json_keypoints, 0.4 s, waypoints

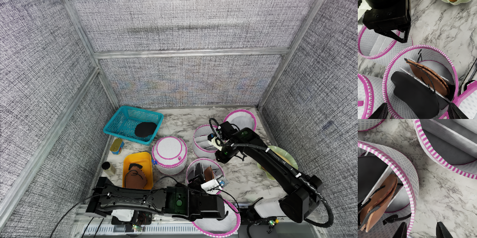R 238 -150 179, 11 16 -98, 65 -76 -5, 29. L 88 -56 249, 62 -45 -65, -76 -55 -34, 64. Camera -104 47 903, 64 2 -77, 0 -100 -2
{"right": {"points": [224.5, -169.6, 296.3, 222.0, -131.7, 179.9, 253.7, -168.6, 177.4]}, "left": {"points": [14.4, -2.0, 326.4, 56.7, -78.8, 234.4, 120.2, -32.3, 263.0]}}

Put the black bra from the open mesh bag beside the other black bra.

{"right": {"points": [213.1, -162.9, 288.5, 211.2, -131.4, 170.2, 240.8, -169.0, 169.4]}, "left": {"points": [55.0, -24.2, 304.7, 104.7, -74.3, 198.8, 134.1, 4.3, 209.2]}}
